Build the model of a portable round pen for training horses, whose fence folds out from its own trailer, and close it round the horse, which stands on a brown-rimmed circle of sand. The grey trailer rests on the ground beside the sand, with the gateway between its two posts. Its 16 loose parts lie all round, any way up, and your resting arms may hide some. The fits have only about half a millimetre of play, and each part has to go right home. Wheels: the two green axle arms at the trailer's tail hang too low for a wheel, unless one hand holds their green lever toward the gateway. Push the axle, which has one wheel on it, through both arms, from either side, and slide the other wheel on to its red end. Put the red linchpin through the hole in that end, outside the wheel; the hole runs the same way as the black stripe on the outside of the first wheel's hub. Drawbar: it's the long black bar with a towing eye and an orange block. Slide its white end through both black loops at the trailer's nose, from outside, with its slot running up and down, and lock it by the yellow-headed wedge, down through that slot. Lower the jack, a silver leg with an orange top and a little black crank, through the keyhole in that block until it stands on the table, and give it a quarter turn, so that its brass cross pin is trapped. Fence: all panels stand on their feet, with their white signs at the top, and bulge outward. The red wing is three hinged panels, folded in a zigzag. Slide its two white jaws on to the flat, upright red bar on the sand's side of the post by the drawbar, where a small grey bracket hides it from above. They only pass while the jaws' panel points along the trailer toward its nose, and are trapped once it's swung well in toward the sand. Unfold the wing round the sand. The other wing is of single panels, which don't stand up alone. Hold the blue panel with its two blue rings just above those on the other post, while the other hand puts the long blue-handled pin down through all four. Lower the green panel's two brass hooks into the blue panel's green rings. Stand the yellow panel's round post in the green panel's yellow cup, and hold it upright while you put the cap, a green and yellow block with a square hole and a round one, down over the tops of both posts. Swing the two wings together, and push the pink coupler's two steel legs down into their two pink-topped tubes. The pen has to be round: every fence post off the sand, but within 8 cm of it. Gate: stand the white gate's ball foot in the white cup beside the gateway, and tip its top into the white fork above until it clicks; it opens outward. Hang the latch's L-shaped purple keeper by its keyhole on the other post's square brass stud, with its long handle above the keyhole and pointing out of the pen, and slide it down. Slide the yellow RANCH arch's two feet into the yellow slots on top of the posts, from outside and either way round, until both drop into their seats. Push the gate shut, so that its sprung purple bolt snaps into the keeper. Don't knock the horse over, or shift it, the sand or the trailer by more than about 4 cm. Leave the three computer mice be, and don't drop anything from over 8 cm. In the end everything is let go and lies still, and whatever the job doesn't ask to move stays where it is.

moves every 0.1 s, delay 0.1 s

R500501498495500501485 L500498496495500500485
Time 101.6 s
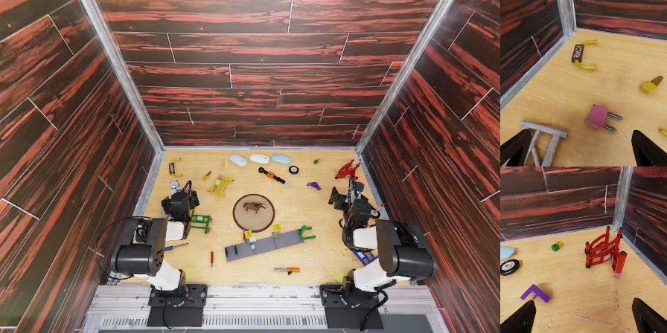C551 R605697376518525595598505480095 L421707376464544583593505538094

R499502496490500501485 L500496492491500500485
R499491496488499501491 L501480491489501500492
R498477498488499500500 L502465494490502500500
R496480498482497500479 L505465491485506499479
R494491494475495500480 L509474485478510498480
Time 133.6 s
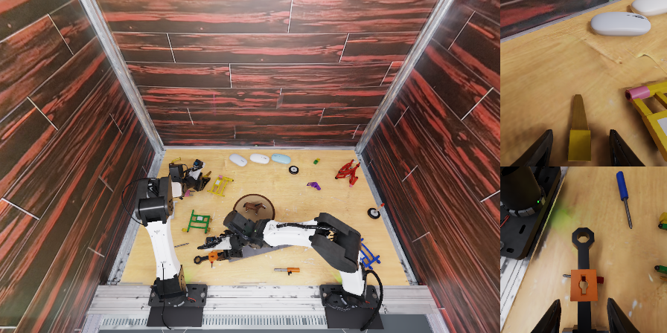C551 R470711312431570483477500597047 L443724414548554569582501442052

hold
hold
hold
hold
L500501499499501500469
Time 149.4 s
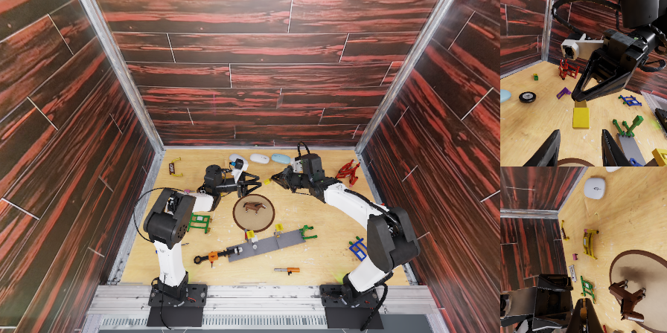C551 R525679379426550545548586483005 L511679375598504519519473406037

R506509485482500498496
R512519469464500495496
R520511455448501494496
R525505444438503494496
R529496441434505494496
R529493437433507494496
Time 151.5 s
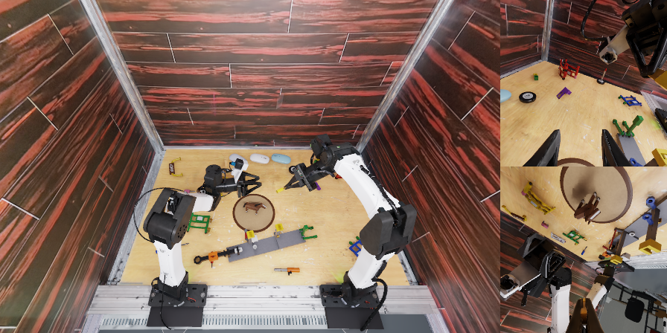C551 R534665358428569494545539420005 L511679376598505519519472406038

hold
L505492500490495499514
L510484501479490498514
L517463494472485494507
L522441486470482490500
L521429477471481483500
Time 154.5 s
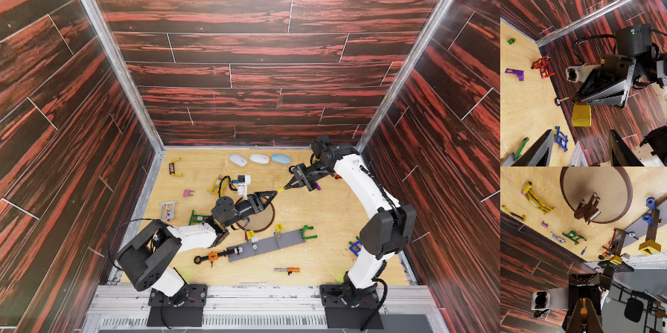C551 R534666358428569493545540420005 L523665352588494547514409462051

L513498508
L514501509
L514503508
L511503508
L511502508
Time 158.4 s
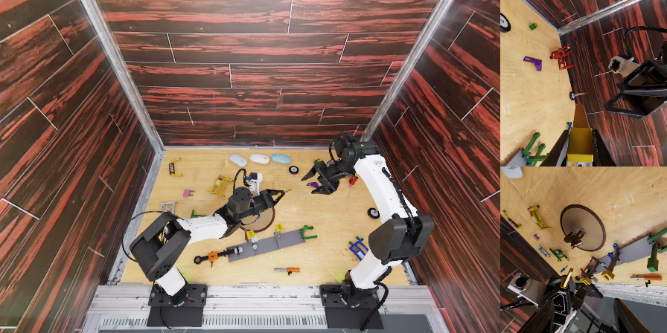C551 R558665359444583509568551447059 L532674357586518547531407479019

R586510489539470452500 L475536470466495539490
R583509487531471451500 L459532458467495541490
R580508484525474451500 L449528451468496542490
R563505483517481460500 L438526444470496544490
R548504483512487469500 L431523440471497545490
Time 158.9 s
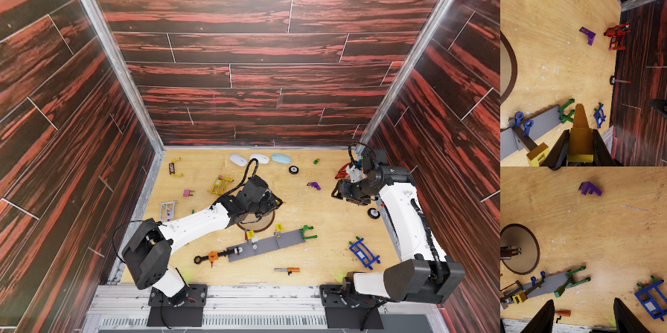C551 R587671350483593531597521489059 L528680349567565536566426510019

R530499492508492480500 L423520436472498546490
R519497498506496487500 L416515434473498547490
R511494503505498491500 L414505436475499545490
R508495503504499494500 L414496438477500544490
R507494502504500495500 L427498449482500536490
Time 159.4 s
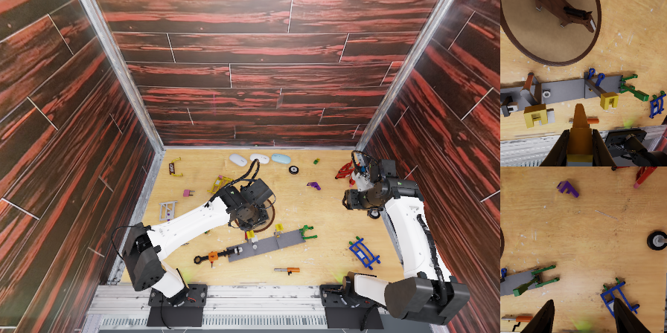C551 R595673346496593536600505500059 L509682331530594515591467525019

R506495502503500495500 L439503459486501530490
R505495501503501496500 L458524473491501521490
R503497501502501498500 L474538485495500512490
R502498501 L479551488496500509490
L484551490497500506490
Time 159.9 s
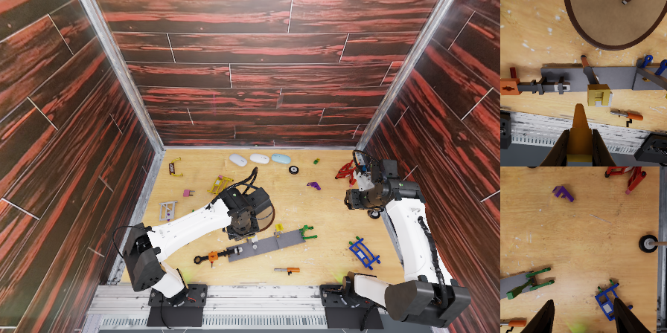C551 R596671347500592538600501500059 L496689321507600504596493526019

L484538491498500506490
L482528489497500507490
L484515491497500506490
L484509491497499507490
L485505492497499507490
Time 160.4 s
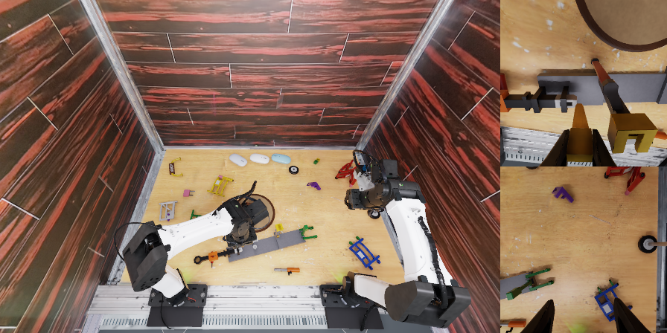C551 R597671347500592539600500500059 L494701320505600503597495525019

L483504491497499507490
L482504490496500507490
L482504490496500508490
L483503491496500507490
L486502492497500506490
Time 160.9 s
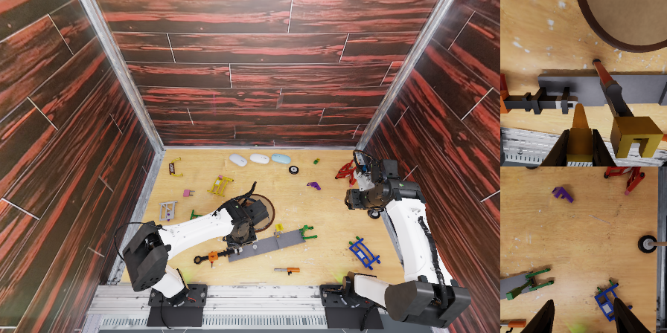C551 R597671347500592539600500499059 L493702319504600503597496526019

L489501494497500504490
L493500496498500503490
L495499497
L496499497
L495499497
L496499497
L496499497
L496499497
L496499498
L497499498
L499500498499500501490
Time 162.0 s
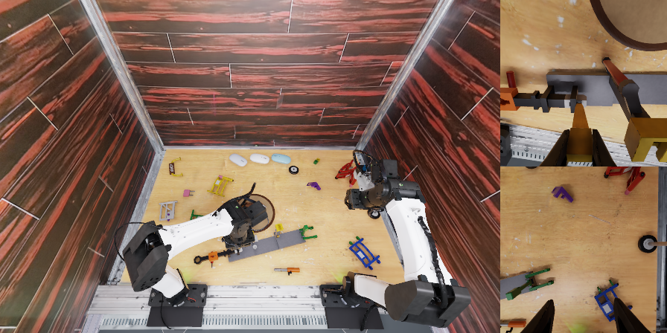C551 R597672347500592538600500499059 L492703318501600501597499526019

L500501499
L505502502
L514502508503500495490
L519503511504500493490
L520504512504500492490
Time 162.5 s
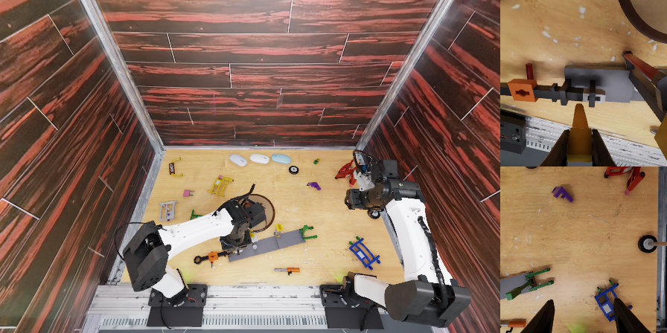C551 R597672347500592538600500499059 L487702315493600496596507526019

L520504512504500492490
L521504512504500492490
L521505512504500491490
L521504512505500491490
L521503512505500491490
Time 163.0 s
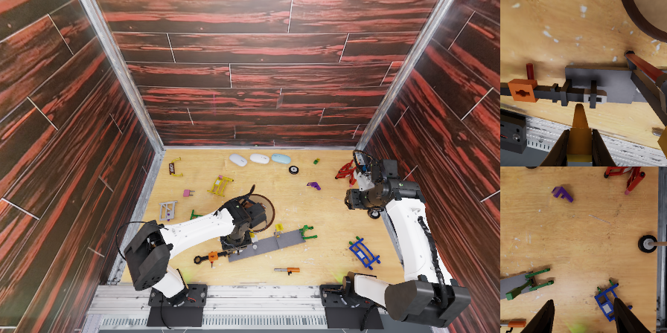C551 R597672347500592538600500499059 L487703315492600495596508526019

L521503512505500491490
L521503512505500491490
L520503512504500491490
L518503510504500492490
L515502508503500494490
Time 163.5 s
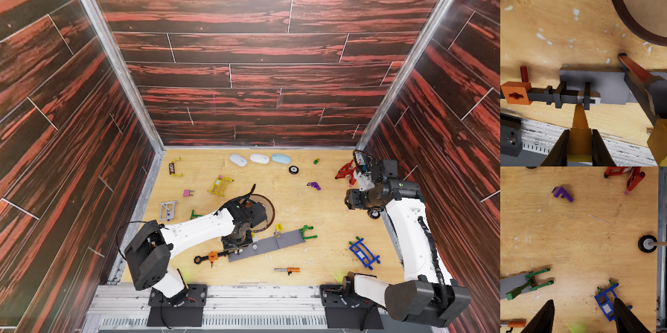C551 R597672347500592538600500499059 L489703316495600497596506526019

L513502507503500494490
L512502507503500494490
L512501507503500495490
L512501507503500495490
L500500500500500500490
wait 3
L503498502501500499490
L505497503501500498490
L507496505502500497490
L510495506503500496490
L510495507503500495490
L511496507503500495490
L512496507503501495490
L512496507503500495490
L512496507503500495490
L512496508503500495490
L512496508503500495490
L512496507503501495490
L512496507503500495490
L512496507503500495490
L512496507503500495490
L512497508503501495490
L513498508503501495490
L513498508503501494490
L514499508503501494490
L515499508503501494490
L515500508503501494490
L515500508503501494490
L515499509503500494490
L515499509503501494490
L515499508503501494490
L515499508503501494490
L515499508503500494490
L515499508503500494490
L515499509503500494490
L515499509503500494490
L515499509503500494490
L515499509503500494490
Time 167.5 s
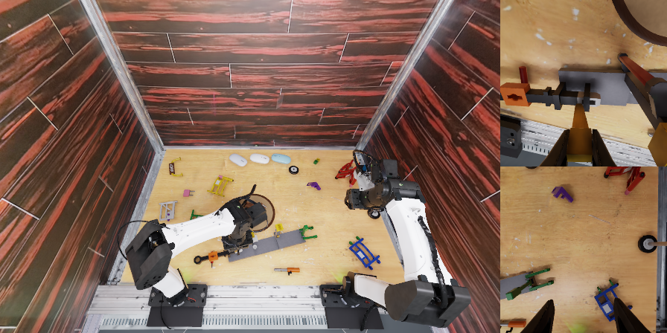C551 R597672347500592538600500499059 L489704316494600497597506525019

L515499509503500494490
L515499509503500494490
L515499509503500494490
L515499509503500494490
L515499509503500494490
L515499509503500494490
L515499509503500494490
L515499509503500494490
L515499508503501494490
L515499508503501494490
L515499508503501494490
L515499508503501494490
L515499508503501494490
L515499508503501494490
L515499508503500494490
L515499508503501494490
L515499508503501494490
L515500509503501494490
L516500509503501494490
L515501508503500494490
L515502508503500494490
L515503508503500494490
L515504508503501494490
L515505508503501494490
L514506508503500494490
L514508508503500494490
L513511509503500494490
L500500500500500500490
hold
L500499500
hold
L500498500
L499497500
L499496500
L499495500
L499494500
L498493500
L498493500
L501491501501500499490
L503489502501500498490
L506488503502500497490
L508487505502500495490
L510487506503500495490
L511488507503500494490
L512489507503501494490
L512489507503500494490
L512489507503500494490
L512489507503500494490
L512489507503500494490
L512489507503500494490
L511491506503500494490
L506494504502500496490
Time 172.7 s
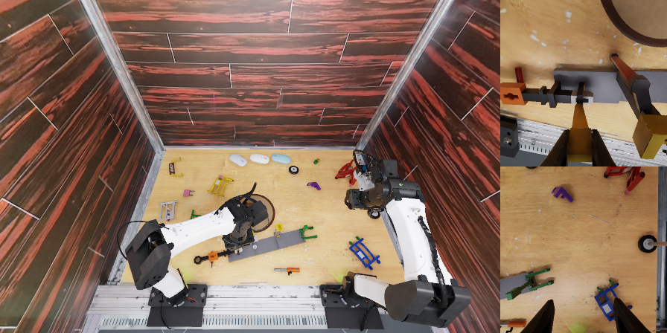C551 R597672347500592538600500499059 L493701318500600499597500525019

L490500494498501504490
L484502491497501506490
L485501491497501506490
L486502492497500505490
L487502493498500505490
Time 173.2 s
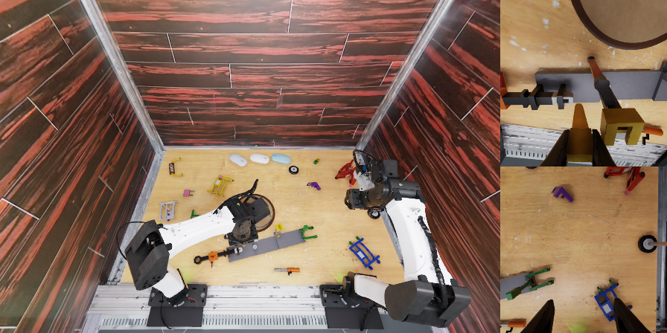C551 R597672347500592538600500499059 L495700319505600501597495525019

L491503495498500504490
L494502497
L497502500
L499501501
hold
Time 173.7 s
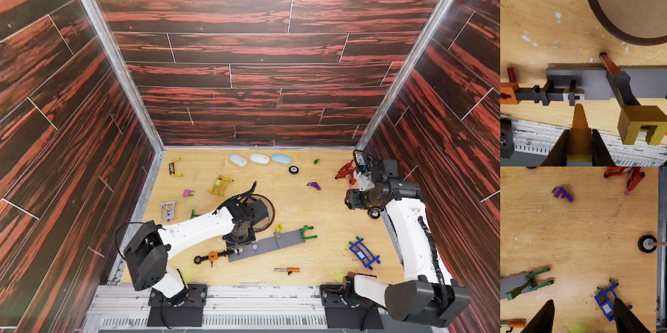C551 R597672347500592538600500499059 L493700318501600499597499525019

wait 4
L501501501
L502501502501500501490
L503500502
L503500503
L503501503
L504503502
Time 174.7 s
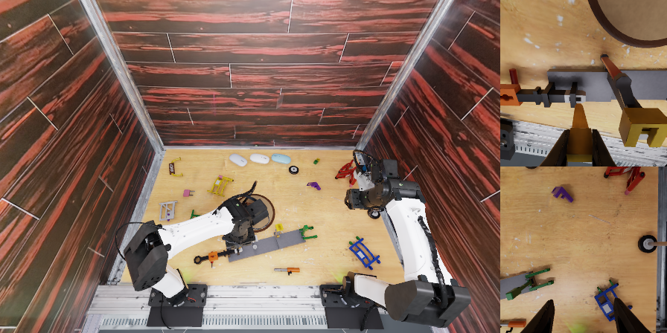C551 R597672347500592538600500499059 L492700318500600500597500525019

L504504501
L504504501
L504505502
L504506502
L504507502
L503508501
L503509501
L502509501
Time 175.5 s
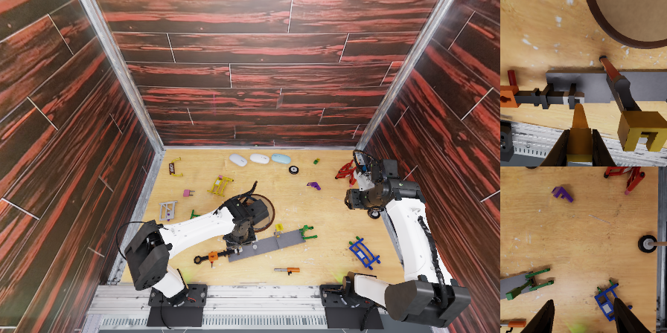C551 R597672347500592538600500499059 L492701318500600500597500525019

L503508501
L503507501
L503506500
L503505500
L502505500
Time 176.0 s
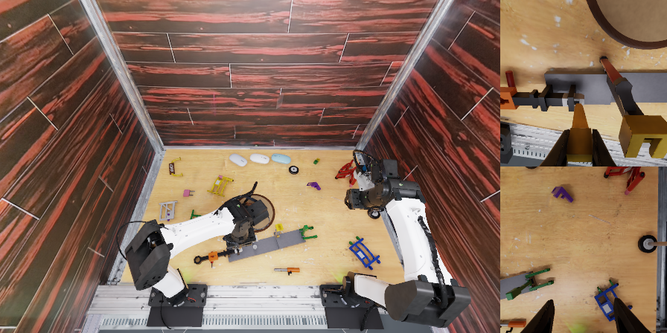C551 R597672347500592538600500499059 L493702318500600500597500525019

L502504501
L501503501
hold
hold
hold
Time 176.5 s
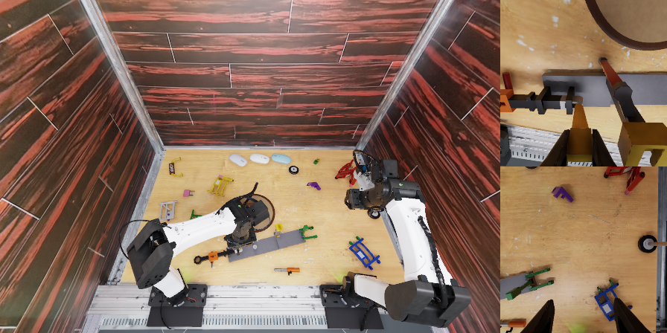C551 R597672347500592538600500499059 L493703319500600500597500525019

hold
L498500500501499500490
hold
hold
L500500500500500500490
hold
hold
hold
L499499499
L499499498
L499499498
L499499498
L499499498
L499499498
L499499498
L499499498
L499499498
L499499498
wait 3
L500500500499499500490
hold
L499501500
L499502500498499500490
L499502499
L499503499
L498504498
L498505499
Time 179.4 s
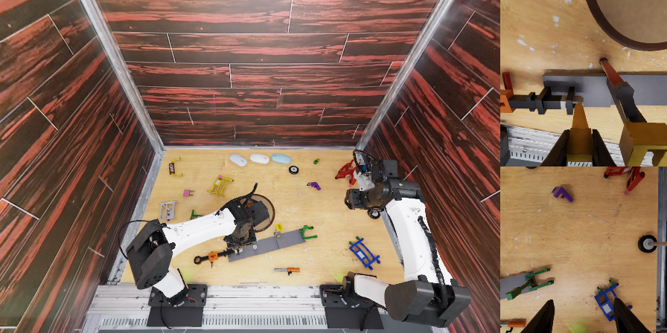C551 R597672347500592538600500499059 L493704319500600500597500525019

L497507498
L497509498
L497512497
L500500500500500500490
hold
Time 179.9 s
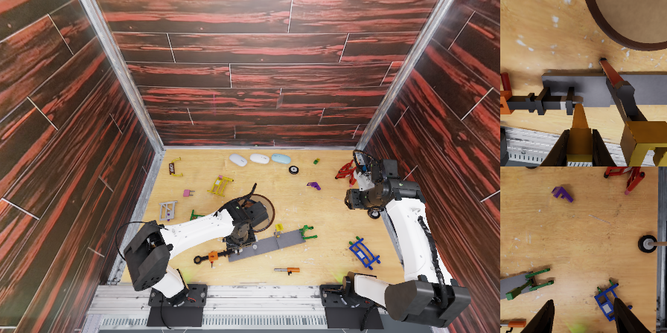C551 R597672347500592538600500499059 L493704318502600502597498525019

L500499501
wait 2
L499497501
L498495501498499502490
L498495501498499502490
L500495502
L501497502
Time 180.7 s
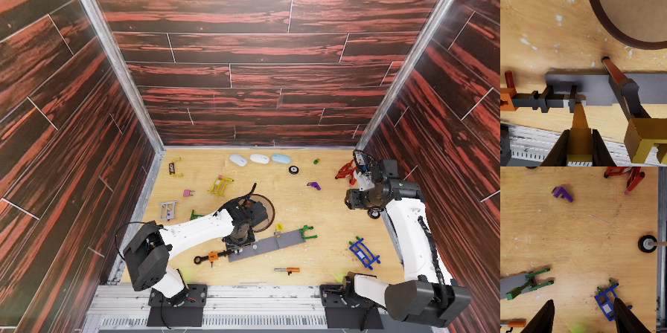C551 R597672347500592538600500499059 L492703318501600501597499525019

L501497502
L501498502
L502499502
L502500502
L503500503
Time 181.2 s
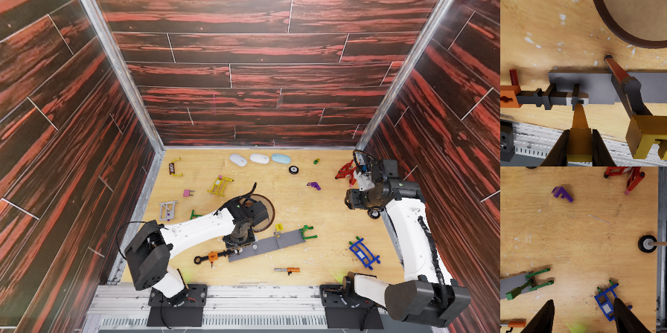C551 R597672347500592538600500499059 L491702318499600499597501525019

L503500502
L503500502
L503500502
L503500502
L503500501
L502500501
hold
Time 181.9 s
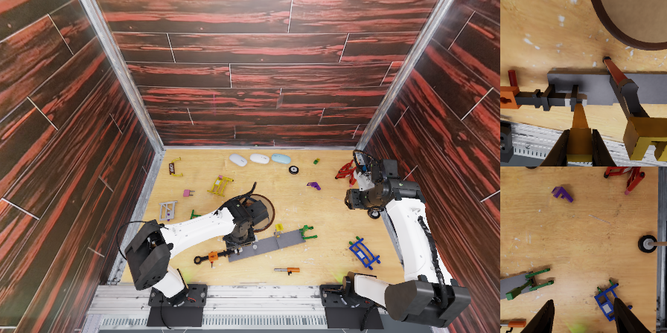C551 R597672347500592538600500499059 L492702318500600500597500526019

hold
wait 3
L501501499499500500490
L502502498499501500490
L502503498
L503503498
